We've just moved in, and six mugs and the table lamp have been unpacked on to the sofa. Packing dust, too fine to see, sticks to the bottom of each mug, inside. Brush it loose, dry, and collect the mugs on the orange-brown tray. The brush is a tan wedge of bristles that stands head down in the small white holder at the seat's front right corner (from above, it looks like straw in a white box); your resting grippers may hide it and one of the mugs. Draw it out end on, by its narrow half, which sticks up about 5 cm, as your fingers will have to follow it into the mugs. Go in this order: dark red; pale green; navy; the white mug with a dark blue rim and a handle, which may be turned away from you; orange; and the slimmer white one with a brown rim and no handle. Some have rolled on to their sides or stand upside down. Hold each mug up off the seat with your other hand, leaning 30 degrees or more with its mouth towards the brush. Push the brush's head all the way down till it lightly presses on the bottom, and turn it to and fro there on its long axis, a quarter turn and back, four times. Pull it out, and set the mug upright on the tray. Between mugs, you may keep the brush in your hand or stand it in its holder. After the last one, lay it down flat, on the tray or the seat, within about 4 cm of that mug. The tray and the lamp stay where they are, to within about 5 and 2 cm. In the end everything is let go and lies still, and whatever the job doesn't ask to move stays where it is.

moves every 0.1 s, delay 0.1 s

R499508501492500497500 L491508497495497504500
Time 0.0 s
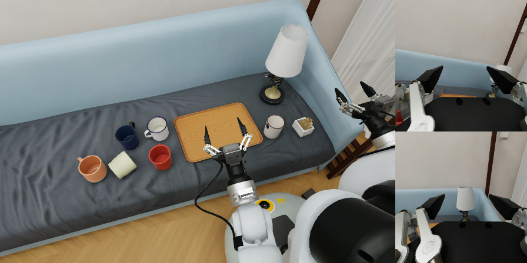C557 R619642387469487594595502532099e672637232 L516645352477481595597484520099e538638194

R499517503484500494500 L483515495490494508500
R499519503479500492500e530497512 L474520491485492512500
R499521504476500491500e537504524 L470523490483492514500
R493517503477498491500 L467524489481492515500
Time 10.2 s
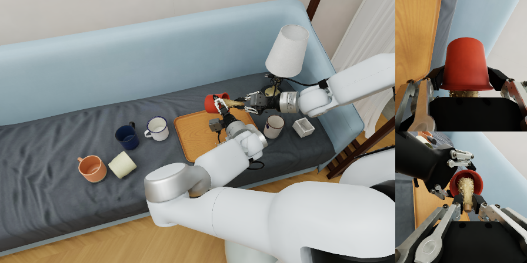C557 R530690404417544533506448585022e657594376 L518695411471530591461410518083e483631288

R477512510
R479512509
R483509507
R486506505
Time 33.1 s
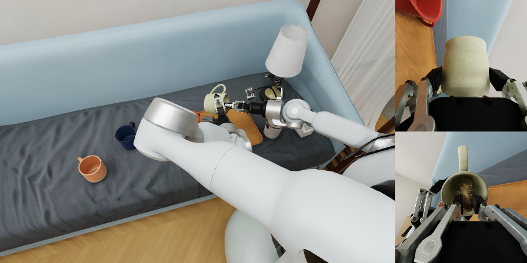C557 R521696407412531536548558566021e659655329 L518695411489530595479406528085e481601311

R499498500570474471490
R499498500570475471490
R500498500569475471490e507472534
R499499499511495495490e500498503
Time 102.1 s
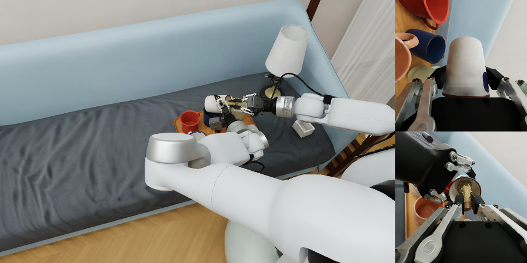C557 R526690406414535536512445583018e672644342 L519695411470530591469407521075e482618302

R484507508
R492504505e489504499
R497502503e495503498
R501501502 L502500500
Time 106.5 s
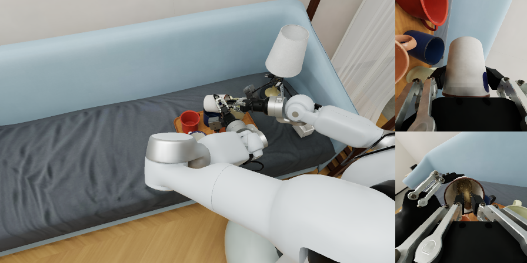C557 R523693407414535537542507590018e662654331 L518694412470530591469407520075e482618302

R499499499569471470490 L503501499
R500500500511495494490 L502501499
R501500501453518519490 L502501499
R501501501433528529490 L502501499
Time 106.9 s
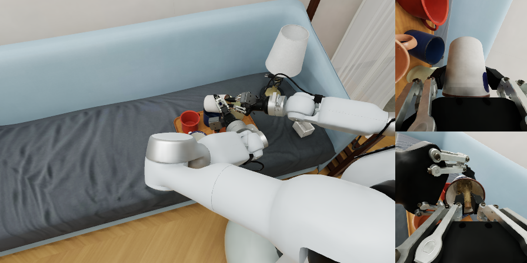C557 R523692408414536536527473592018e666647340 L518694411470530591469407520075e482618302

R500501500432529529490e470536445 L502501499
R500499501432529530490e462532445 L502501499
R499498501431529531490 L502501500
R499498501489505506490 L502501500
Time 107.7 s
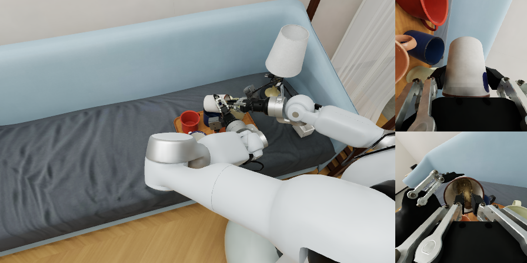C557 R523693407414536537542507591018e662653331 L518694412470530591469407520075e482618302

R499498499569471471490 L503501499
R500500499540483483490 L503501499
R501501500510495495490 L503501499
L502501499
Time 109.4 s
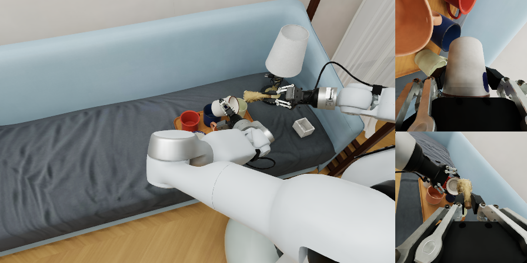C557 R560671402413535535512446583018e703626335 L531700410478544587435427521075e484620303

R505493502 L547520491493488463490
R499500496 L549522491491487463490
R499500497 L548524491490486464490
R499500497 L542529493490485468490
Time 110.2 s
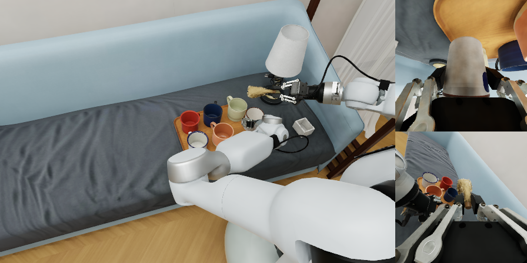C557 R561669403413535535512446583018e705625335 L559720406499569572400497502075e494636300

L499533496
L502520498
L502514497e507506500
L503507498499499499515e504503499
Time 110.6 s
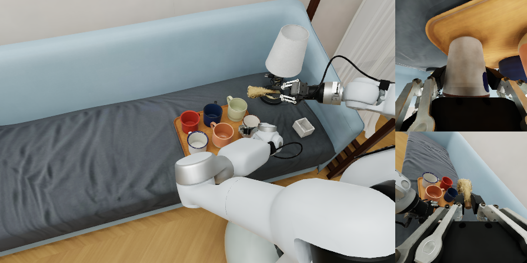C557 R561669402413535535512446583018e705625335 L558731406499570572400497501075e498640299

L503503498499499499515
L503501499499499499513
L503502497499500500505
L503502497
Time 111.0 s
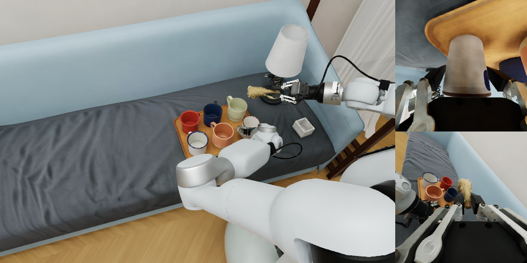C557 R561669402413535535512446583018e705625335 L558731406499570572400498500088e499640299

L503503497
L502502498
hold
hold
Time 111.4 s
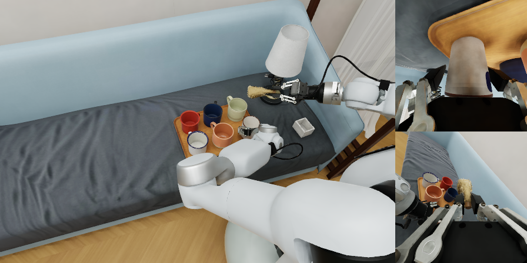C557 R561669402413535535512446583018e705625334 L559732405499570571400498500088e498640299

hold
hold
R508514499508504496490 L500487487
R515528499516507492490 L500474474
R523542491522511487490 L497462463
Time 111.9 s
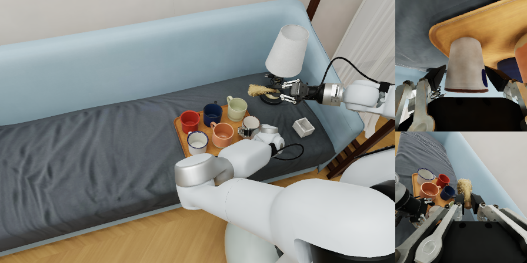C557 R563671404416534542513437577018e705626333 L558729402498570571400497499088e496639297

R527543490527514484490 L493456458
R526543484526515482490 L477456460
R527545484525515480490 L467457465
R522557487519513482490 L459461471
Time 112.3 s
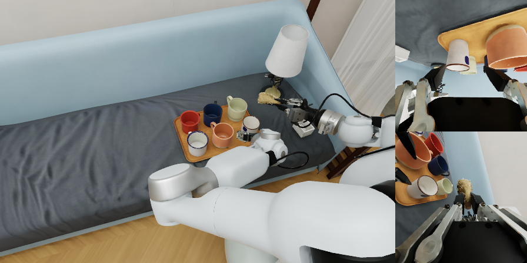C557 R577687403439527575505408538018e703634325 L549712385498571571400498500088e481630284

R518570489513510485490e470542469 L462464474e469471459
R514576493509508488490e467542466 L470472479e477476464
R514578495505507491490 L475478484
R509569497503505493490 L488489491
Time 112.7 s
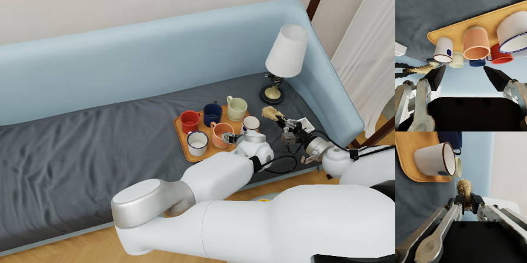C557 R582713400453524585493403523017e692647315 L536701376499570571400498500088e471620272

R505559498503504495490e464527478 L496495497
R501545498502502497490e470521480 L502498500
R503537498
R503522499
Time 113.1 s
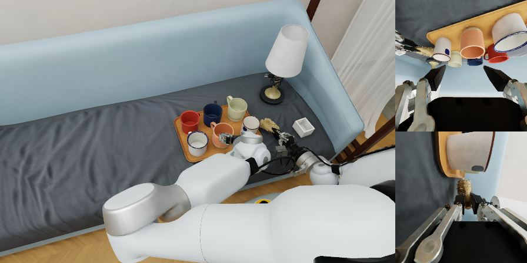C557 R583731400456523587489403520017e681656310 L535700375499570571400498500088e469618270

R501513500
R500506500500500500519
R500502500500500500519e497503494
R500501500500501500517e498502494
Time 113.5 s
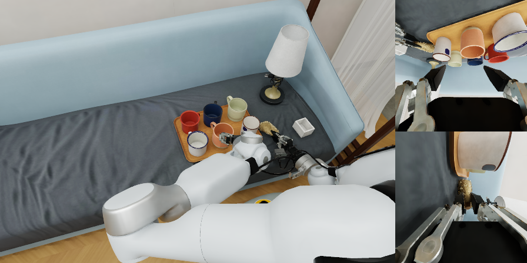C557 R583734400456523587489403520030e678657308 L535700375499570571400498500088e469618270

R501502499499501500506
R500502498
hold
hold
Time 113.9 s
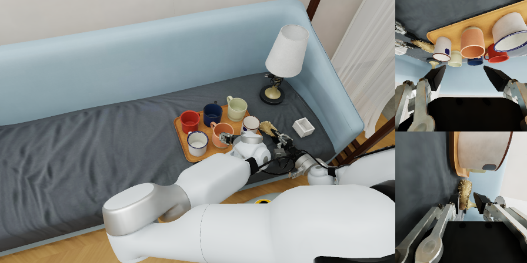C557 R583735400456524587489403521035e680657307 L535699375499570571400498500088e469618270

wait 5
R504496491
R509493482
R514487470
R517481465e528490472
R516474462e531487468
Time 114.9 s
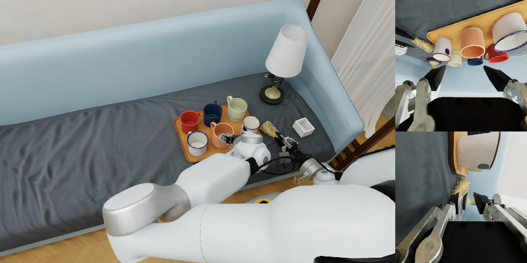C557 R588729390456523587488403520035e686654302 L535699375499570571400498500088e469618270

R519471464
R516468469
R513469472
R509473478e518487473
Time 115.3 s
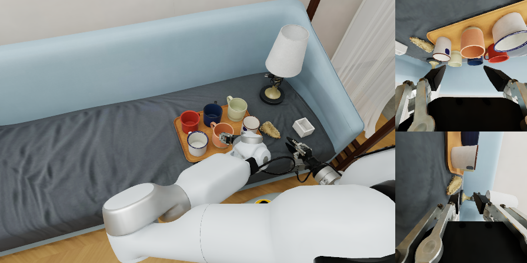C557 R595718378457524587489403521035e697649293 L535699375499570571400498500088e469618270

R507479482e512490470
R506489491
R502496496
hold
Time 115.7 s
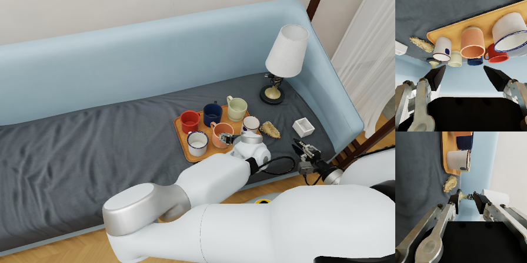C557 R596712374457524587489403521035e701645286 L535699375499570571400498500088e469618270

hold
hold
hold
hold
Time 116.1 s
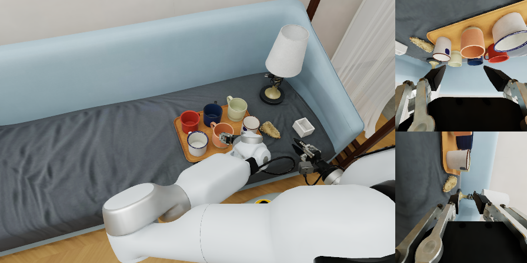C557 R596712374457524587489403521035e701645286 L535699375499570571400498500088e469618270

hold
hold
hold
hold
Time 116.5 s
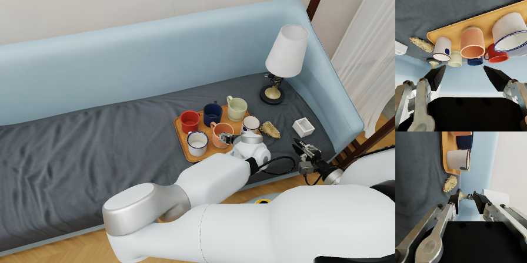C557 R597712374457524587489403521036e701645286 L535699375499570571400498500088e469618270

hold
hold
hold
hold
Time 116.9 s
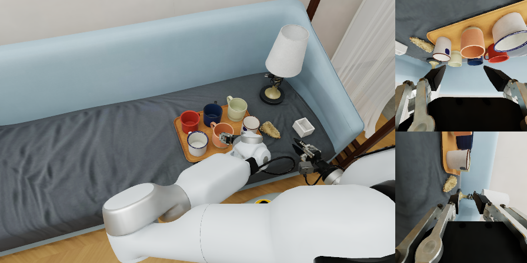C557 R597712374457524587489403521036e701645286 L535699375499570571400498500088e469618270

done
